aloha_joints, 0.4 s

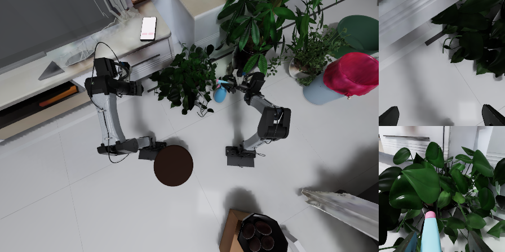R joints 0 100 55 31 -66 -15, 420 -156 212, 40 91 -10, 92 -40 3, 56. L joints 13 76 98 -83 7 12, 276 352 309, 49 -1 -87, -3 -100 0, 92. Camera -75 5 885, 26 5 -96, 7 -100 -4
[0.221, 1.333, 1.717, -1.452, 0.115, 0.217, 1.00, 0.001, 1.739, 0.960, 0.535, -1.144, -0.257, 0.61]

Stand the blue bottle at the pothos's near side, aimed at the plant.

[0.221, 1.333, 1.717, -1.452, 0.115, 0.217, 1.00, -0.003, 1.779, 0.971, 0.496, -1.245, -0.275, 0.61]
